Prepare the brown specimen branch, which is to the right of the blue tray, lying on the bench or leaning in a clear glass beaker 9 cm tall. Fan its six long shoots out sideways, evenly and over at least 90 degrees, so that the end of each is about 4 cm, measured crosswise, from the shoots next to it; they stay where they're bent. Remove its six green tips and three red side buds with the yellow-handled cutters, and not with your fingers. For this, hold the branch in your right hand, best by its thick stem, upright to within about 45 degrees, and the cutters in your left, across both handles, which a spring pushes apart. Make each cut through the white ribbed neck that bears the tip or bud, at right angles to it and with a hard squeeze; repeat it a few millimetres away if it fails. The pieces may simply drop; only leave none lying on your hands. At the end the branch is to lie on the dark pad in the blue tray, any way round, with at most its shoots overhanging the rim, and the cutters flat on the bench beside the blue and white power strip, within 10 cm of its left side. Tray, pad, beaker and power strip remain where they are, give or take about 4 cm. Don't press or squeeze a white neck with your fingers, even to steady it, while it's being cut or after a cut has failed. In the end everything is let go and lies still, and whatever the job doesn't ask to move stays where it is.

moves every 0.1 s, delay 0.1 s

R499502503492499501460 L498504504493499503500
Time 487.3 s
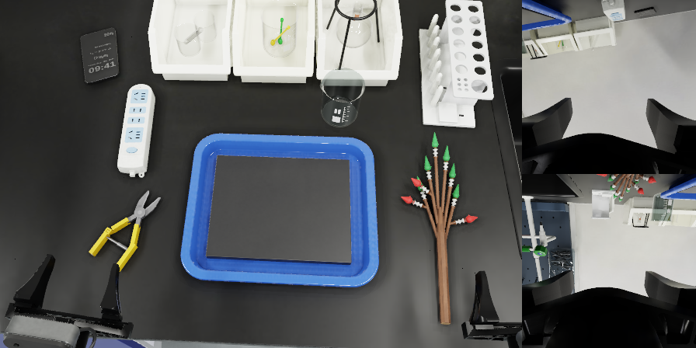C562 R581671300502503600400503501086 L431671305513502599402487513086

R498504506484499502460 L496509508486498507500
R497505509478499503471 L495510510481498509500
R496504511477498503490 L496504511481499509500
R495505512477498503500 L497502513481500508500
R495506512477499503500 L497503514480501508500
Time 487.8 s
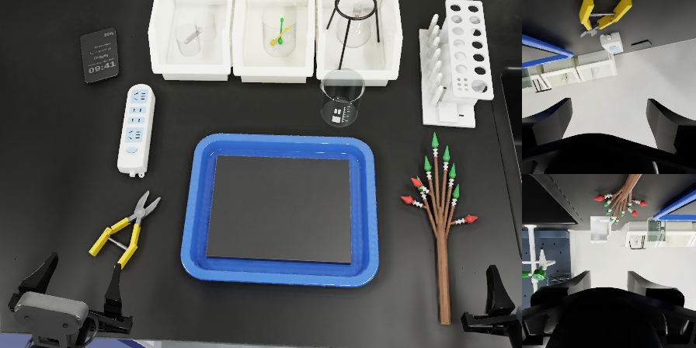C562 R580674302500527596400499500044 L430678308510527596403480516086

R494507512476499502500 L497505516480502507500
R494508512476499502500 L497506516480504506500
R493509512476499502500 L498509517480505504500
R493510512476500502500 L500510518480507502500
R493512512476500502500 L502512520480508499500
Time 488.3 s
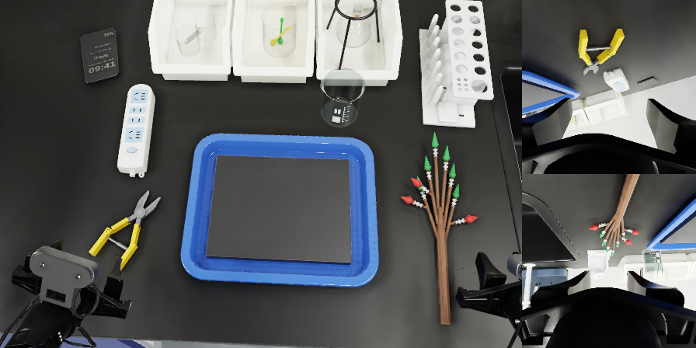C562 R578678308497557582400494501044 L428685313508557582407475526086

R493514512476501501500 L502513520480508498500
R494515511475500500500 L503516520480509496500
R493516510475501500500 L504519520480509494500
R494518508475500499500 L505521520481510492500
R493519507475501499500 L506524520481511490500
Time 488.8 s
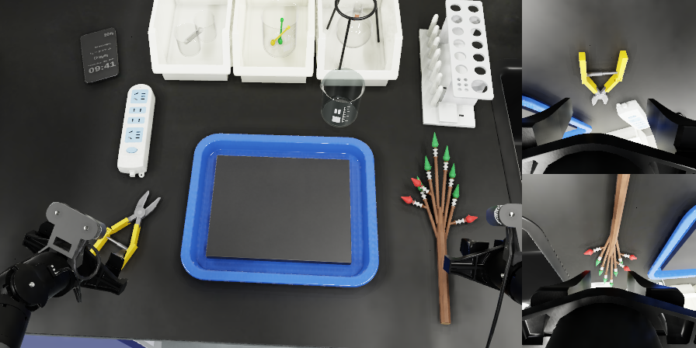C562 R576684314495581558400491504044 L427695321515580558411486543086

R493520505474501498500 L507512513488508491500
R493521503474501498500 L509501505495505493500
R495520500475501498500 L511493500499502494500
R496518497478501498500 L511491499500501494500
R496514493480501498500 L511490499500501494500
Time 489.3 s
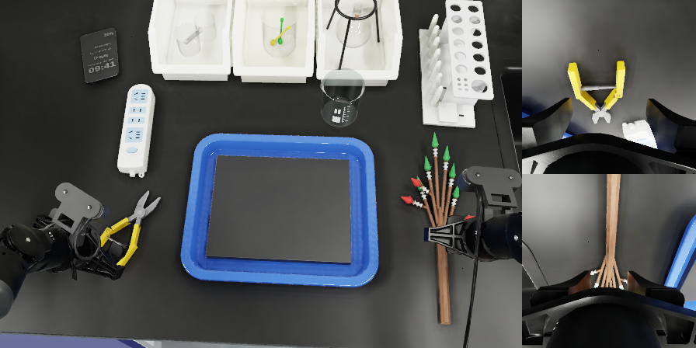C562 R573694320496596529401493509044 L426702326522586546414495550086

R497510491483500498500 L511490499500501495500
R498507489486500498500 L509492498500501496500
R499505487487500498500 L506494498
R499503486488500498500 L504496499
R499502486488500498500 L502497500
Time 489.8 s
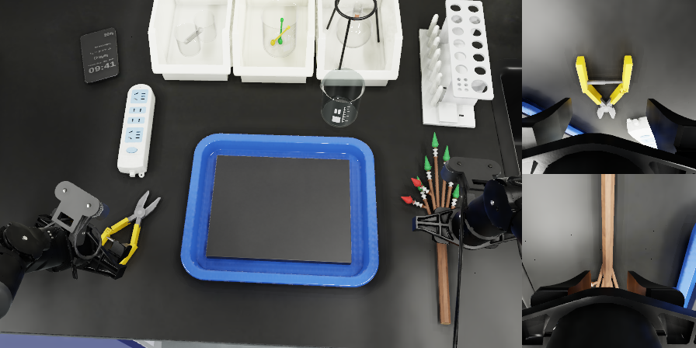C562 R571700323498599513401496511044 L428700325525585546414498551086

R500502485487500498500
R501499484489500499500
R501496483491499499500
R502493483493499499500
R502492482494499499500
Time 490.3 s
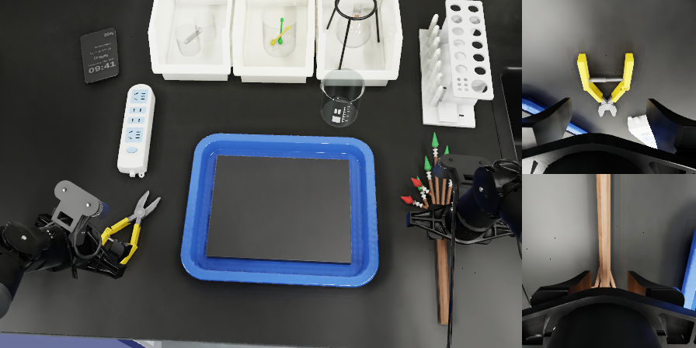C562 R570703324498600507401497512044 L428699325526585546414499551086

R502492482494499499500
R502492482494499499500
R502492484495499499500
R502494488497499499500
R501496492
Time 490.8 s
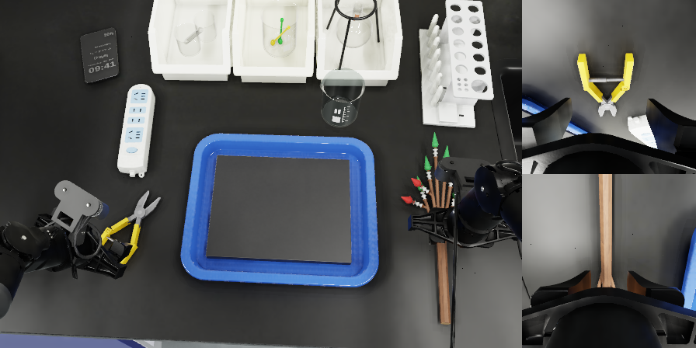C562 R570702321498600503401498512044 L428699325526585546414499551086

R501499495
R501501497
R501501498
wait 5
R501507500 L500507500
R500514500499500499500 L500513500499500499500
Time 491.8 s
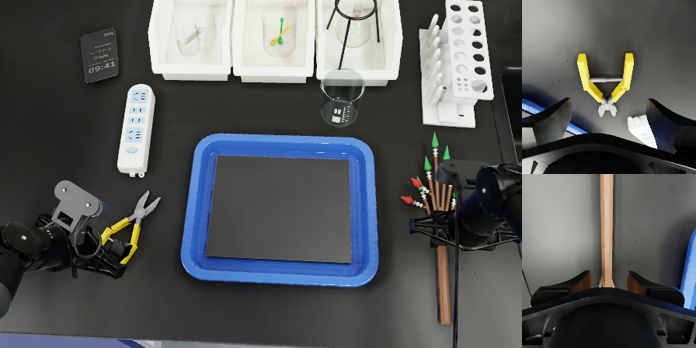C562 R570701320499600502401498512044 L428699325526585546414499551086

R500517501 L500518500
R500518503 L500521499
R500517504 L500519498
R499512504 L500514498
R499510504 L500513497
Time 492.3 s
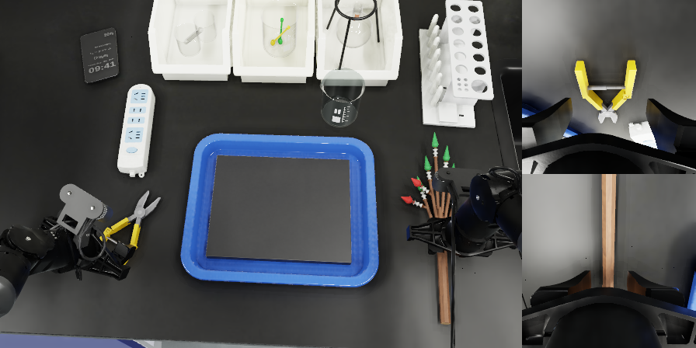C562 R571706319499600500401499511044 L429704326527585546414499551086

R500511503 L499513496
R500512503 L499514496
R500513502 L500515496
R500511503 L500514496
R500508503 L500511496
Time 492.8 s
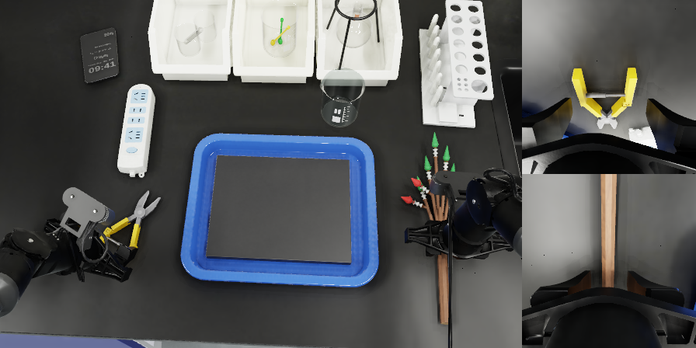C562 R571709319499600500401499511044 L429707326527584547414499551086

R500505503 L500508495
R500504503 L500507495
R500504502 L500506495
R500503502 L500506495
R500502501 L501506495
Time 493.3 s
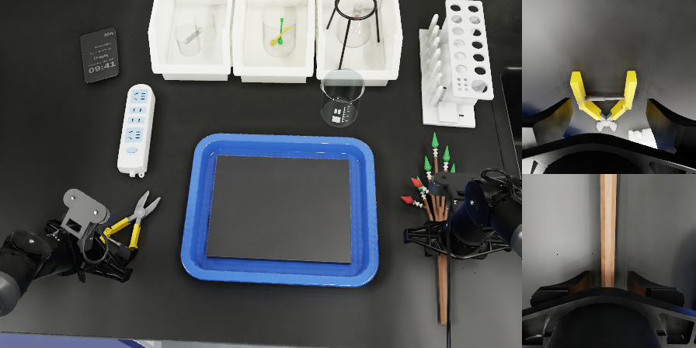C562 R571710319499600501401499511044 L429708326527584547414499551086

L501505496
L500503497
L500502499
hold
L500503500
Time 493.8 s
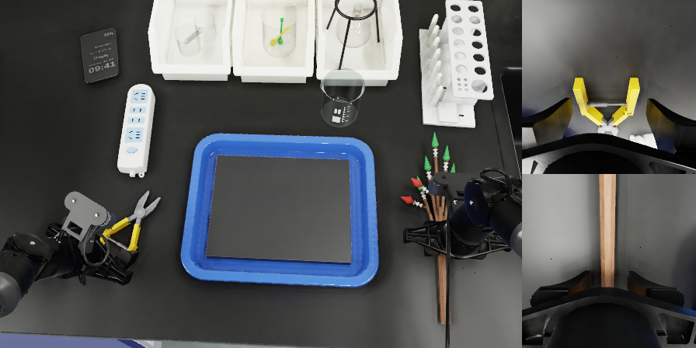C562 R571711319499600501401499512044 L429709325527585545414500551086

L500505500
L500507500
L500508500
L500508500
L500500500
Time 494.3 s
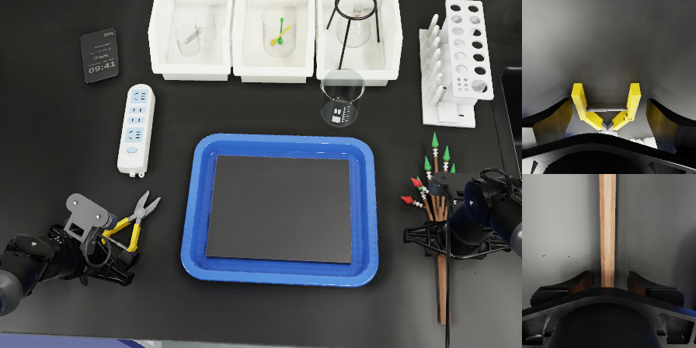C562 R571711319499600501401499512044 L429711325527585546414500551086

L500500500500500500500
hold
hold
R500503500
R500505500
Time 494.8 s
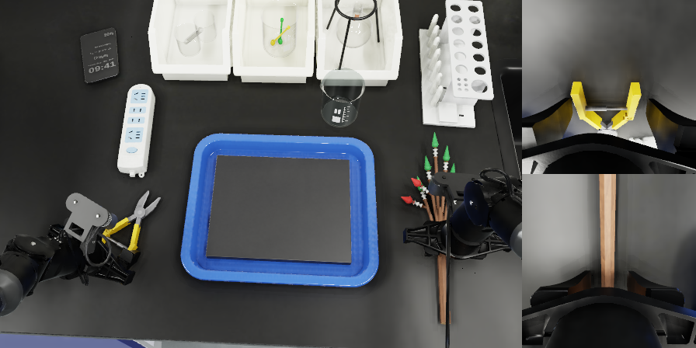C562 R571711319499600501401499512044 L429711326527584546413500550086

R500507500
R500508500
R500508500
R500508501
R500500500
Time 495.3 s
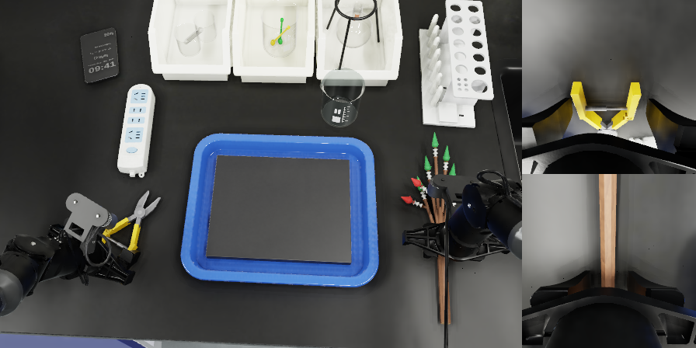C562 R571713319500600501401499512043 L429711326527584546413500550086

hold
R500500500
R500499500
R500498499
R500497499
R500497499
R500497499 L500500500
R500497500 L500499500
R500497500500500500460 L500499500500500500460
R500497500500500500460 L500499500500500500460
R500497500500500500473 L500499500500500500460
R499497500500500500487 L500499501500499500467
R500497500500500500487 L500499501500499499479
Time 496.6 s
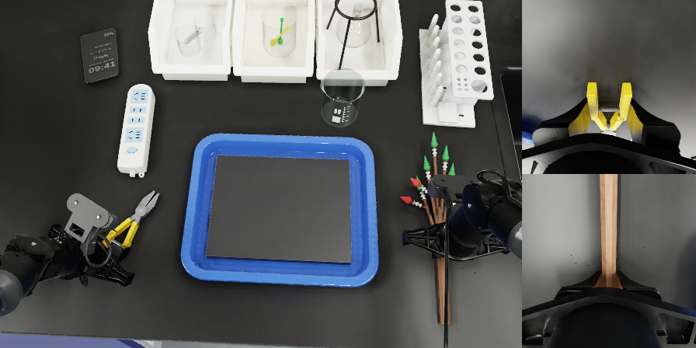C562 R571713319500600501401500512015 L429711325527585546414500552038

R500498501500500500487 L500499501500498499487
R499498501 L500499501500499499487
L500499501500499499487
hold
hold
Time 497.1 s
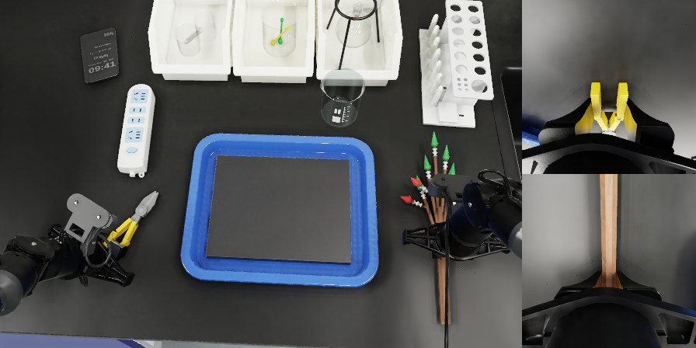C562 R571712319500600500401500512015 L429711325527585546414500551034

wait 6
R500485501504499499490 L500484501
R500470502507498498490 L500469501
R498467505514495497490 L503459502506502501490
R497473507518494496490 L506458502510505502490
R496480508521493496490 L508459503513508503490
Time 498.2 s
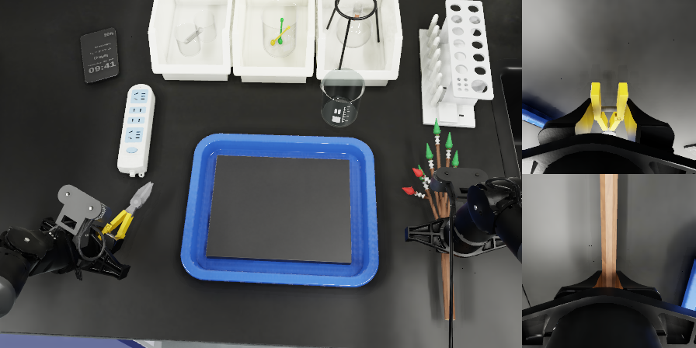C562 R570703320502599510400501508015 L429702326527583548414499550034

R496483510522492497490 L508459505515509503490
R494483512524492498490 L509458506515510504490
R492481514525491499490 L511458507515510503490
R491480516525491500490 L513458508515510503490
R489479517526490501490 L514458508514510502490
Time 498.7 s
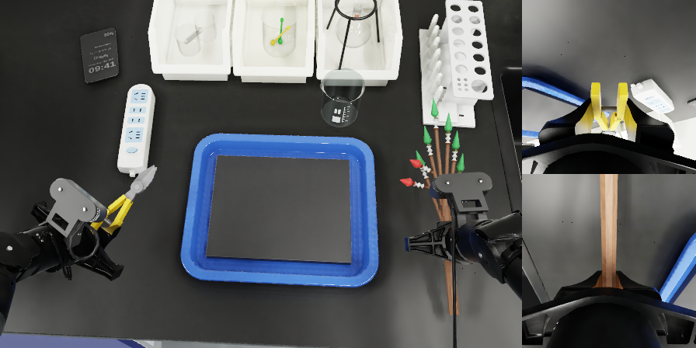C562 R568695321505592538400506499015 L432687327531575558421487559034

R487477518526489502490 L515458509514511502490
R485476519527489503490 L518459510514512502490
R483474519527488504490 L520460510513513502490
R480473519527487505490 L521460510513513502490
R477471518526486506490 L523461510512513501490
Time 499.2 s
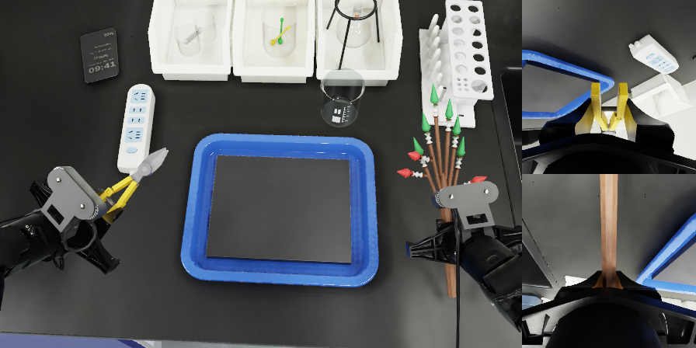C562 R566687324499576564401508490015 L437673330539567563432475568034

R474469518526484507490 L524462510512514501490
R470468517525483509490 L525463510511514500490
R467467515524481509490 L526465510510514500490
R465466514522480511490 L527469511509515499490
R463465512521479511490 L528471511508515499490
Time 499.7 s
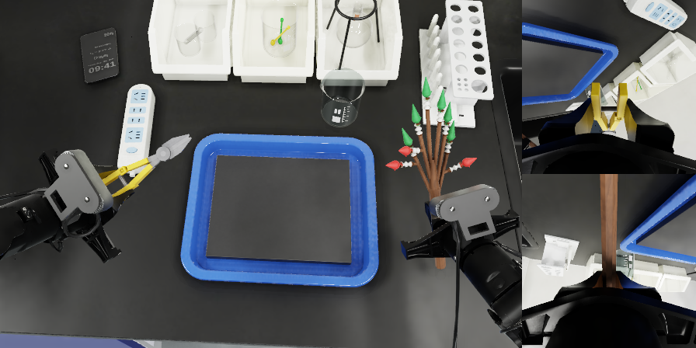C562 R559678329483555582404508475015 L446661332549561562447464577034

R460466510518477512490 L529472511508515499490
R457469508515474513490 L530472510508515498490
R455474506511473513490 L531473510507515497490
R455474504508472513490 L532474510507516497490
R456474503505472513490 L533475510507516497490
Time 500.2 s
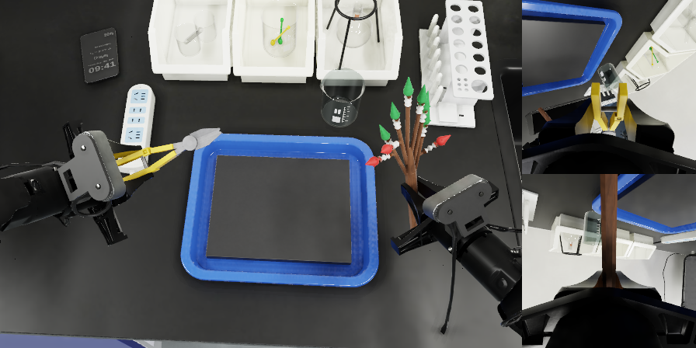C562 R548668333456535583413507451015 L455653336561558554465458584034

R458476502502472513490 L533476509507516497490
R461479500500472512490 L534477509507516497490
R463481499498472512490 L535478508506516496490
R466482498497473512490 L536478507506515496490
R470483497496476511490 L534479506506514495490
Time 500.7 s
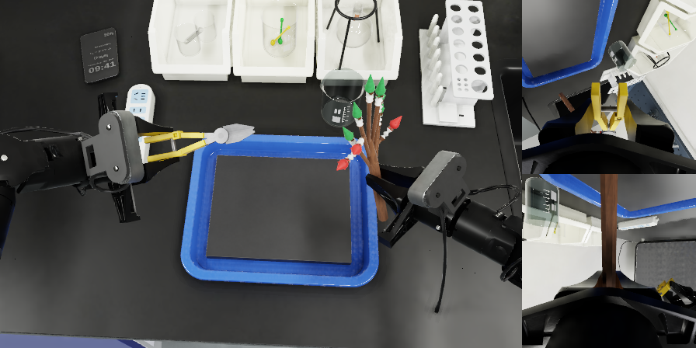C562 R533663335427530562436503423015 L466648339571556542485453587034

R478484497496482510490 L528481504505511495490
R483486498496487509490 L524483501504507494490
R486488499496491509490 L523484499503504494490
R487489500496493509490 L522484498503503494490
R488488500497494509490 L520484499503502493490
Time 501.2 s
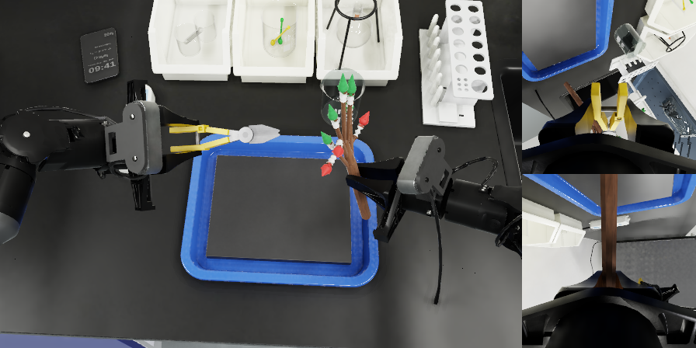C562 R526663334416531544453499412015 L474647340576555534496452587034

R488488499497494509490 L517484500503500493490
R488487498497494509490 L517483501503500493490
R488487498497494508490 L517484501503500493490
R488487498497494508490 L516484501502499493490
R490486498497496509490 L512483501502499493490
